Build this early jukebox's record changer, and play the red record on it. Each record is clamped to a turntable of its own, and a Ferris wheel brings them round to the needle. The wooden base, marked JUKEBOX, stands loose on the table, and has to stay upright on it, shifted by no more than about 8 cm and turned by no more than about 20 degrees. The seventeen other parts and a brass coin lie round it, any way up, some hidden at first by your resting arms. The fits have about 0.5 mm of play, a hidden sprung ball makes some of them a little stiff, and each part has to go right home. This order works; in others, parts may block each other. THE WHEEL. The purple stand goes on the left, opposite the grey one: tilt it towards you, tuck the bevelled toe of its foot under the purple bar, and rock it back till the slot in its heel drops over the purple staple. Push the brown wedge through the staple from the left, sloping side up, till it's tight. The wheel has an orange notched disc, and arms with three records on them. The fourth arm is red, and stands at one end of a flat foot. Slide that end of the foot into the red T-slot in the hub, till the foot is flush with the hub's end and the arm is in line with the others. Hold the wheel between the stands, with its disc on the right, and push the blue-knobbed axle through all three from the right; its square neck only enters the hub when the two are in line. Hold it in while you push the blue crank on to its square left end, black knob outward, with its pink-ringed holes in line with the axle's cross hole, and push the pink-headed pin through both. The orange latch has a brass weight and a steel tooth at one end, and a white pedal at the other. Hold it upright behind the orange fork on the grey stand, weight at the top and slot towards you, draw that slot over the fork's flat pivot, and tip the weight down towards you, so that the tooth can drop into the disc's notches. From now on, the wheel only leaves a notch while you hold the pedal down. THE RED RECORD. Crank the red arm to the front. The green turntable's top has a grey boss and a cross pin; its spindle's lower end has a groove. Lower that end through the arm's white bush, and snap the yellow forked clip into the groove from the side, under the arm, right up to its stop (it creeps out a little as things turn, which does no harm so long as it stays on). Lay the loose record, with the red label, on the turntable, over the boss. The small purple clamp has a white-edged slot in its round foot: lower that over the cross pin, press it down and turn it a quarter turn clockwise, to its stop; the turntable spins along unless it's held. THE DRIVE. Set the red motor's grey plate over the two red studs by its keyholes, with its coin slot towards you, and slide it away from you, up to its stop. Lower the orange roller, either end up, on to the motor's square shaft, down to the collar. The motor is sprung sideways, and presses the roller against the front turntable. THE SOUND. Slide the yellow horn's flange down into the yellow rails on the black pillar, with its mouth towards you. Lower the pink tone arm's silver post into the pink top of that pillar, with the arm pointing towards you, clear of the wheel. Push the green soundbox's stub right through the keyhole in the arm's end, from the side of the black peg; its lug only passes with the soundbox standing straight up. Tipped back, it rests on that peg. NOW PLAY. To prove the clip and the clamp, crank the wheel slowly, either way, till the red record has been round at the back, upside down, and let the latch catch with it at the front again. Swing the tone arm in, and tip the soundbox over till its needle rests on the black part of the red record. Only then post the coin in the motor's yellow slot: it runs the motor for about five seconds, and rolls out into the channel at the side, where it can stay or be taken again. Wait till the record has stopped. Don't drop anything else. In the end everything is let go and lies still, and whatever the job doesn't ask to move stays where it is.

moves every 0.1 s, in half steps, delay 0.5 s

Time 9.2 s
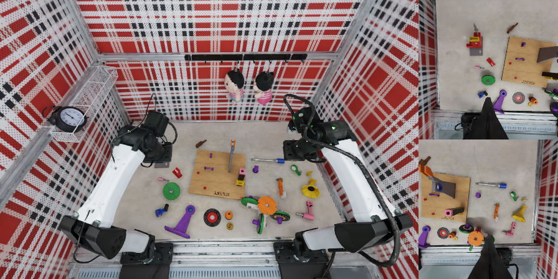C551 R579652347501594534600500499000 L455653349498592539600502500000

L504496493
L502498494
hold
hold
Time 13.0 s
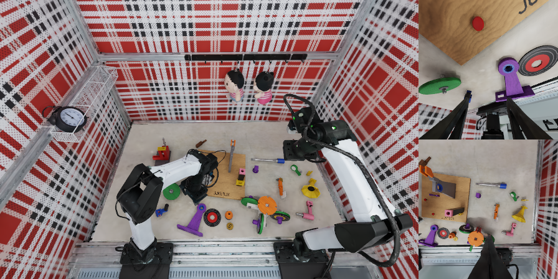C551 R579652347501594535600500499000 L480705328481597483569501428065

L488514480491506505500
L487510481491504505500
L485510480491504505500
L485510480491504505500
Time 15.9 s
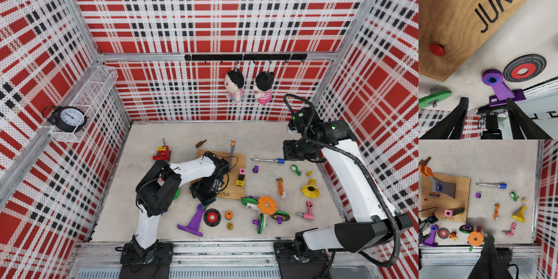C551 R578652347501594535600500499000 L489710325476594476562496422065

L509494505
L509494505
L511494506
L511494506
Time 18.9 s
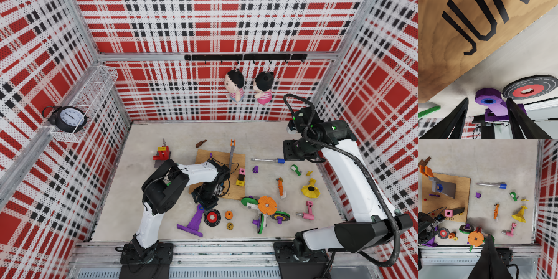C551 R578652347501594535600500499000 L491720323477594476565497424065

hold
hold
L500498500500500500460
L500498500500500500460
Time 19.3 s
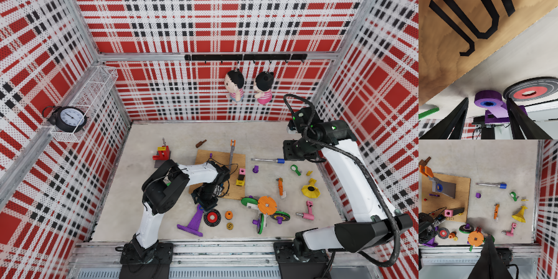C551 R578652347501594535600500499000 L490721323477594476565497424065

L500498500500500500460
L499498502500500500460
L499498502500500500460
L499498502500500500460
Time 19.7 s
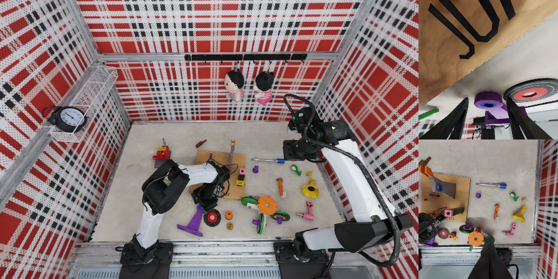C551 R578652347501594535600500499000 L490721323477594476565497424056

hold
hold
hold
hold
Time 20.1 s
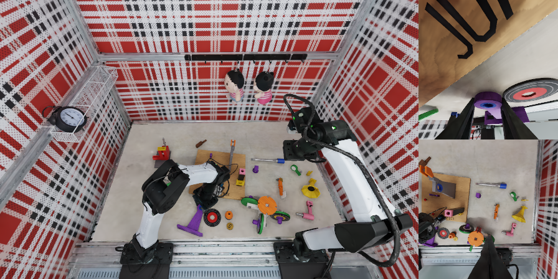C551 R578652347501594535600500499000 L490721323477594476565496424043

L499482502503502500490
L499466502
L498444509509508492490
L499422517516512484490
L501410527526520475490
L499414530530524470490
L494428529533528470490
L498440534534530468490
L504442539535530467490
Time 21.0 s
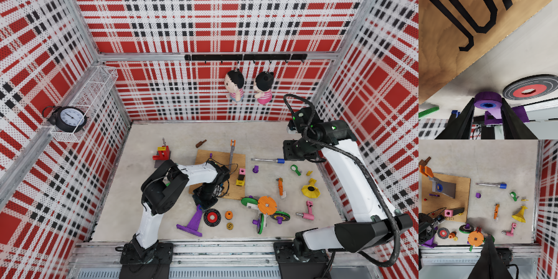C551 R578652347501594535600500499000 L490719323478595477564496423043

L510440545538532464490
L513436547539532462490
L513434547540532461490
L517432545540534461490
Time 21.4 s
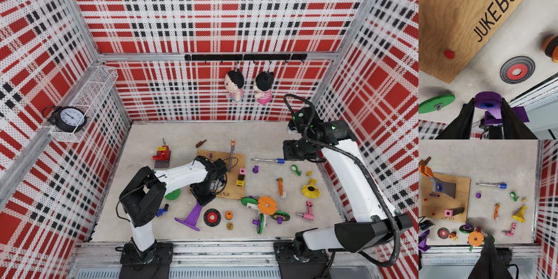C551 R578652347501594535600500499000 L490706326491599492555498417043

L521432543542534459490
L523430545542534459490
L524428546543534458490
L528426554543536460490
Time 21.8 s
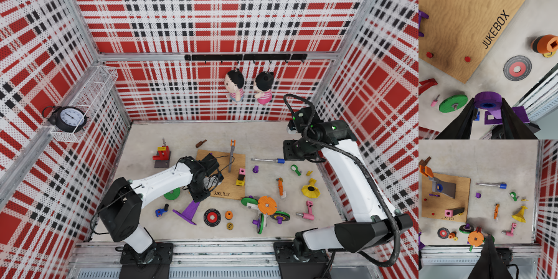C551 R578652347501594535600500499000 L489698330507600507544504410043

L533426561545538462490
L539432579548540467490
L541438591551542472490
L539448576543534479490
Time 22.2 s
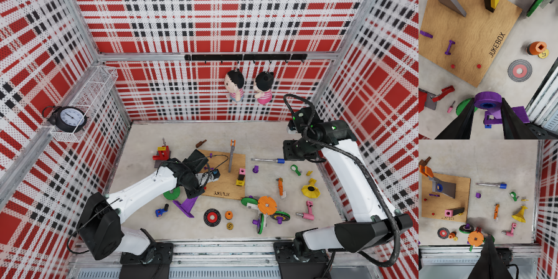C551 R578652347501594535600500499000 L488690334524595520533512406043

L541448583545534480490
L543442592548534480490
L540438590545530480490
L542430600551532480490
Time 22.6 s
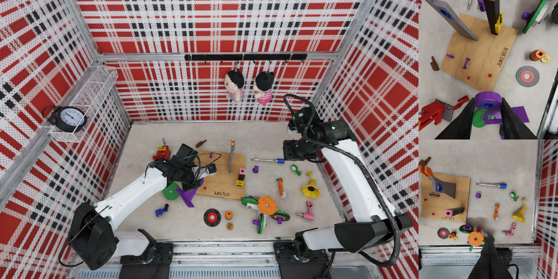C551 R578652347501594535600500499000 L489684342540587530522522405043

L544424604553534479490
L540428590549530481490
L539426594552532481490
L539424597555534481490
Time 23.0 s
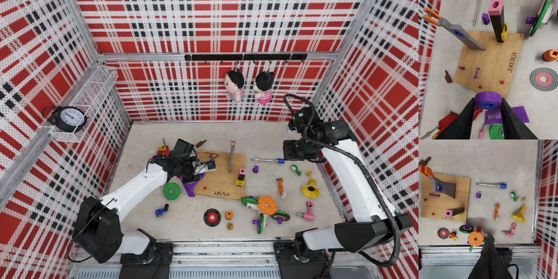C551 R578652347501594535600500499000 L491683351548581534511533406043

L536426589549530481490
L534428590551532480490
L535428586552536478490
L533442574551542470490
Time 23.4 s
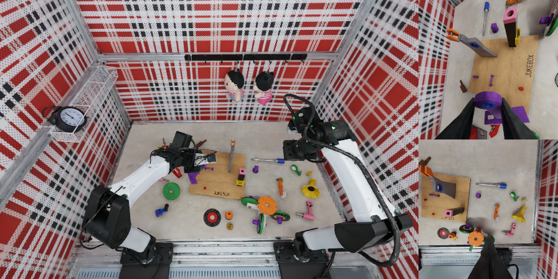C551 R578652347501594535600500499000 L494681362556574538501545411044

L526458553548544464490
L522470526540546461490
L522480508534546458490
L520486498530544460490
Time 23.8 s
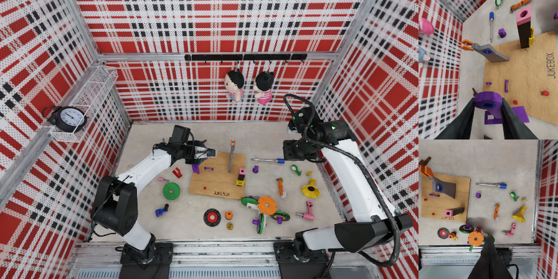C551 R578652347501594535600500499000 L497678373564566540493557418044

L518486497529540462490
L515480497528538466490
L513478497528534469490
L509480495527532470490
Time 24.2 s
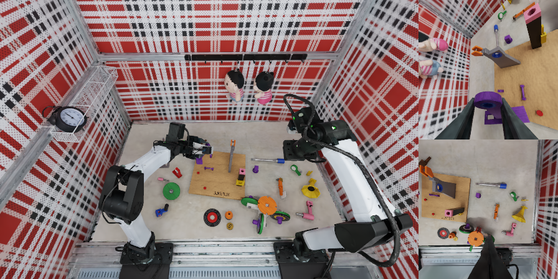C551 R578652347501594535600500499000 L498679380578552536489567427043

L507484495524530471490
L505488494523528472490
L504490493522528474490
L502490491522526477490
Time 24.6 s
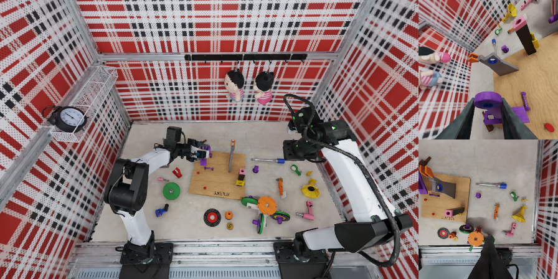C551 R578652347501594535600500499000 L499683379589538525489571431043

L501490493522524477490
L499492494521520481490
L499494494517516486490
L499492494515512489490
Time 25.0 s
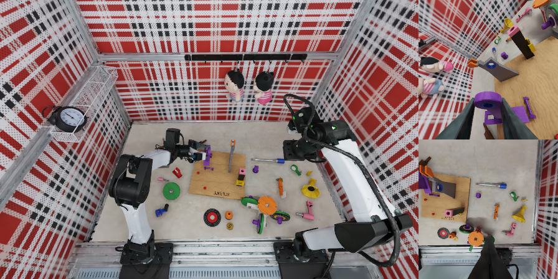C551 R578652347501594535600500499000 L500685379595528517490575435043

L499494494515508491490
L498500496515508491490
L497504497512506492490
L497500497511506493490
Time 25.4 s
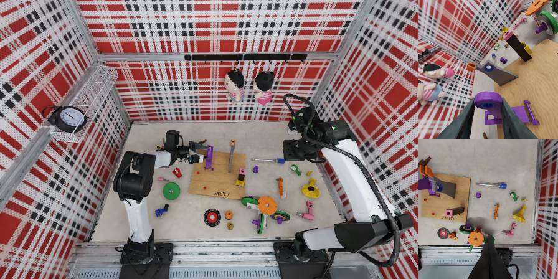C551 R578652347501594535600500499000 L500687378598520510491578438044

L497492497511506493490
L497486500511506493490
L497486500511504493490
L497486500511504493490
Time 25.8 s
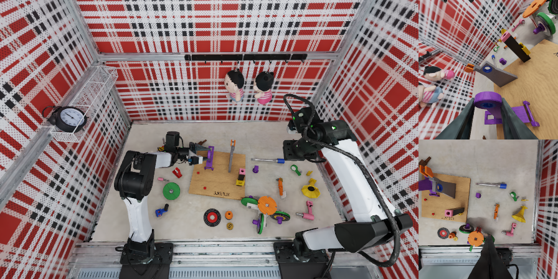C551 R578652347501594535600500499000 L501688378598518508491579439044

L497486500511504493490
L497488500508504496490
L499492502505502497490
hold
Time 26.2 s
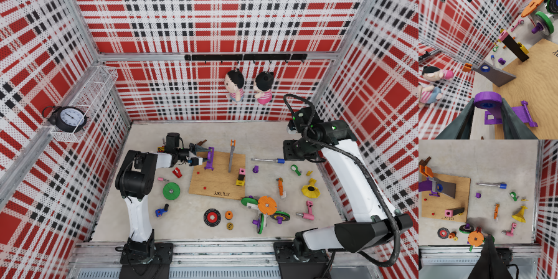C551 R578652347501594535600500499000 L501689377598518508491579439044

hold
hold
hold
hold
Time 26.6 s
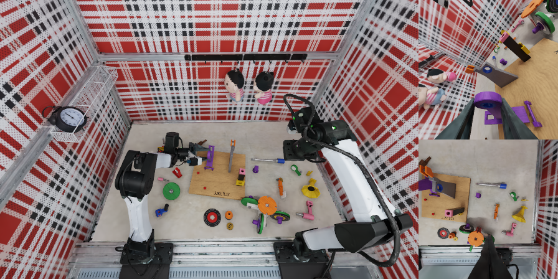C551 R578652347501594535600500499000 L500688377599515507492581443044

L500506500
L500508500
L500512500
L501516498497498503490
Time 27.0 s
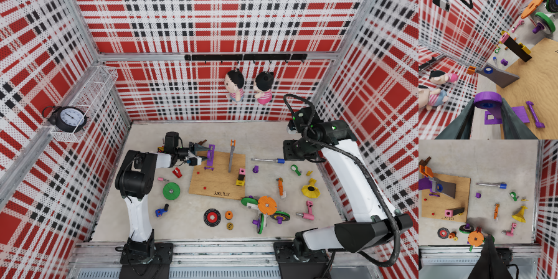C551 R578652347501594535600500499000 L500687377599514507492583444044

L501514493
L500510490
L500508487
L500502487500498503490
L501500486
L500500482496498502490
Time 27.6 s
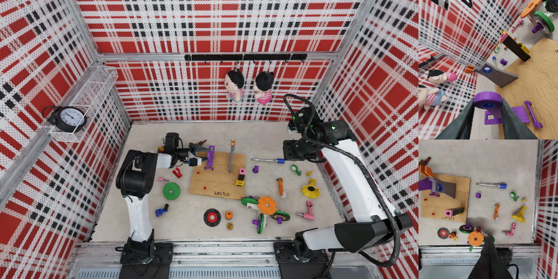C551 R578652347501594535600500499000 L500689377599514507492582443044

L499500479492498504490
L499500476486498504490
L501500480486498504490
L501500483486498504490
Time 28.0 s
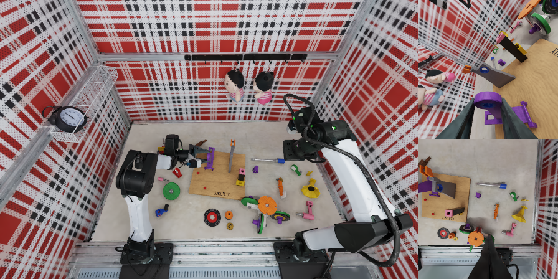C551 R578652347501594535600500499000 L500690376599514507492582443044

L501500486489498504490
L503500487489498504490
L502500488489498504490
L502500488489498504490
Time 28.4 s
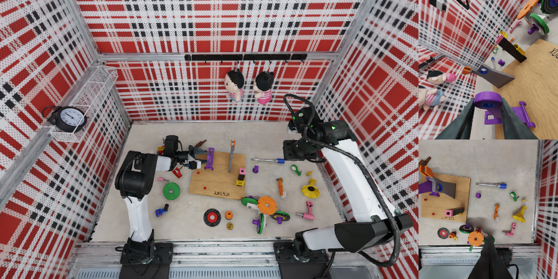C551 R578652347501594535600500499000 L500690374599514507492582443044

L501500493492498504490
hold
hold
hold
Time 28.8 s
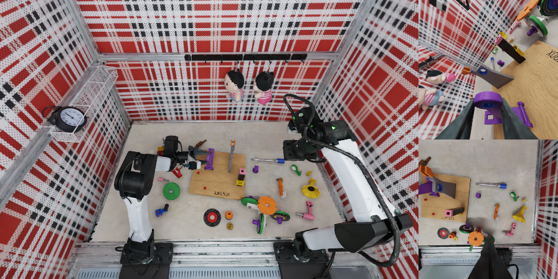C551 R578652347501594535600500499000 L500690374599514507492581442044

hold
hold
hold
L500498503496500499490
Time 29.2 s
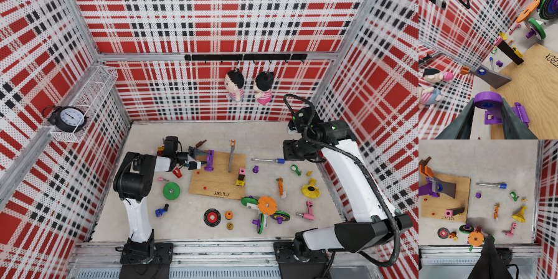C551 R578652347501594535600500499000 L500690373598516507492579439044

L501498508492500501490
L501498514485500503490
L503498518480500502490
L505498519477502502490
L504500514480504499490
L503500515481504498490
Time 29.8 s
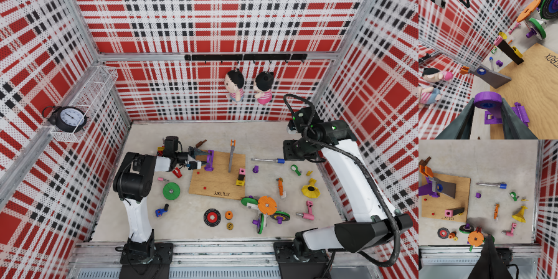C551 R578652347501594535600500499000 L500690373598516507491579439043

L503502515481504498490
L503502518478504498490
L503502515480504496490
L502502517480504496490
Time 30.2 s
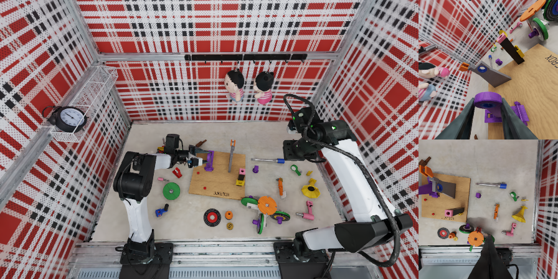C551 R578652347501594535600500499000 L500690375598520508490573432043

L503504518480504496490
L503504521477504497490
L502504517480504496490
L502504517480504496490
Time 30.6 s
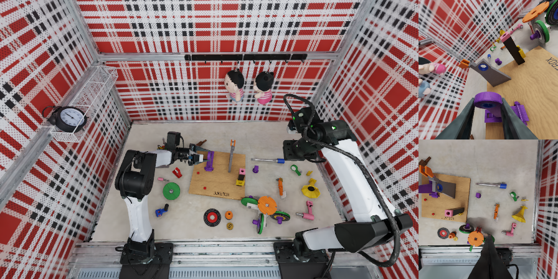C551 R578652347501594535600500499000 L500690377597522506489567427043

L502506517480504496490
L501506521478504495490
L500508518480504496490
L500506513484502494490
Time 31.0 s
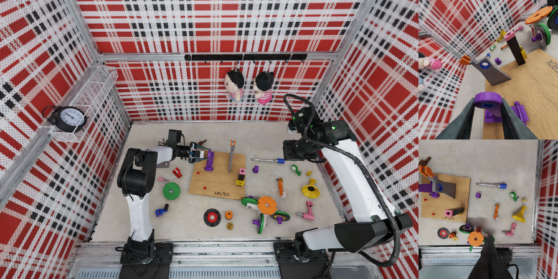C551 R578652347501594535600500499000 L501691380597524504488560421043

L499504507489502494490
L498504506494502492490
L499504504494502492490
L499504504494502492490
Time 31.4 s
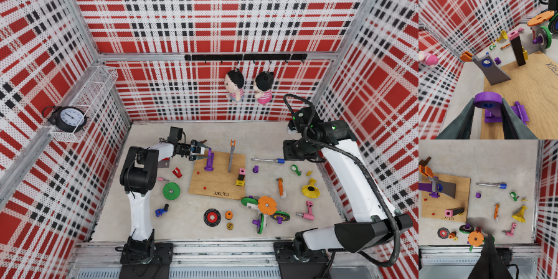C551 R578652347501594535600500499000 L501691382597526502487553416043

L499504504495504493490
L500502503497504495490
hold
hold
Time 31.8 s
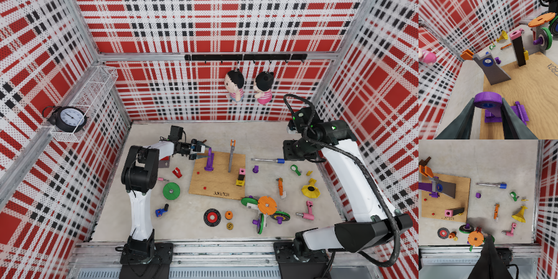C551 R578652347501594535600500499000 L501691383596526501487551415043

hold
hold
hold
L500500500
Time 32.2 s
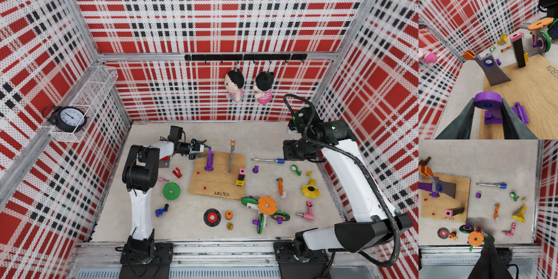C551 R578652347501594535600500499000 L501691383597523499488550414044

L500500500500500500516
L500500500500500500516
L500500500500500500515
hold
L500496503507500498500
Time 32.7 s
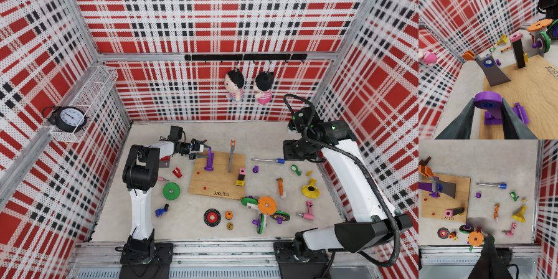C551 R578652347501594535600500499000 L501691383597522499488550414043

L500496503508500499500
L500496503507500498500
hold
hold
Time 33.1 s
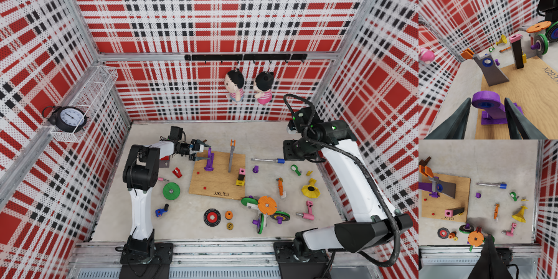C551 R578652347501594535600500499000 L501692383597523498488546412058

hold
L498500496
L498500496
L498500496
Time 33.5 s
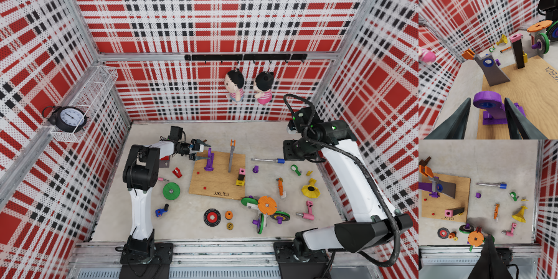C551 R578652347501594535600500499000 L501692383597522499488548413058

hold
hold
hold
hold
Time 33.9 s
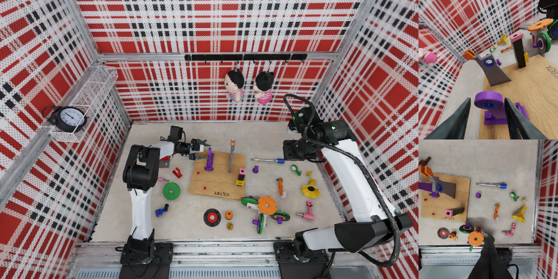C551 R578652347501594535600500499000 L501692383598522499488549414058

hold
hold
hold
hold
